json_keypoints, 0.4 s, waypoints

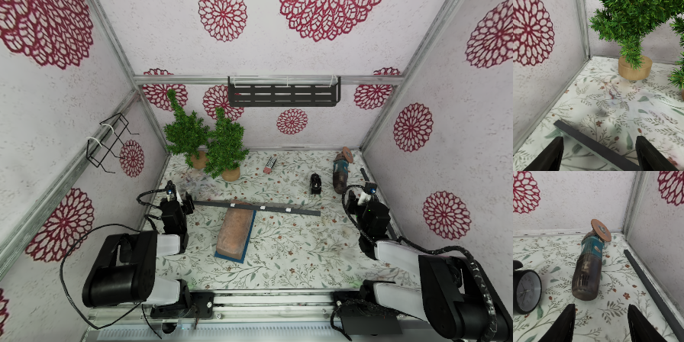R 357 -357 139, 94 -23 -26, -22 -97 6, 52. L 366 387 113, 90 33 -29, 33 -94 -6, 71. Camera -56 59 795, 63 0 -77, -1 -100 0
{"right": {"points": [243.9, -329.7, 169.8, 364.5, -321.9, 136.9, 348.7, -392.0, 141.2]}, "left": {"points": [258.4, 347.4, 147.5, 381.0, 344.7, 110.0, 351.0, 430.1, 115.5]}}

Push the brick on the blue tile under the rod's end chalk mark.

{"right": {"points": [242.0, -344.9, 255.8, 339.4, -296.8, 194.6, 354.9, -361.6, 205.6]}, "left": {"points": [210.3, 362.7, 141.8, 317.2, 305.1, 100.6, 332.9, 392.0, 118.2]}}
